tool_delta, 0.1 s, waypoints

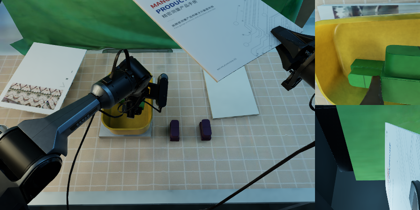R 221 301 330, -52 -2 85, -5 100 -1, 4. L -73 605 390, -9 94 34, -12 33 -94, 65. Camera 732, 0 86 52, 100 1 0

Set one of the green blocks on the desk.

R500500500499501501496 L499501495501500501484
